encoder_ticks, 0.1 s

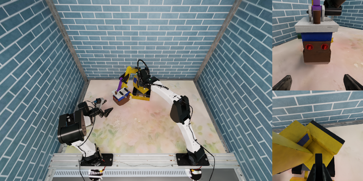R joints 36 136 130 -41 30 29, 547 -20 187, 77 -7 -64, -10 -99 -1, 12. L joints 20 96 27 44 68 23, 351 268 124, 64 -75 -16, -76 -65 2, 89. Camera -130 62 874, 64 -1 -77, 0 -100 1
2454,3597,3532,1580,2394,2382,12,2277,3140,2355,2548,2816,2305,89

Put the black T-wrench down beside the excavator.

2456,3592,3495,1610,2397,2384,1,2277,3140,2355,2548,2816,2305,90
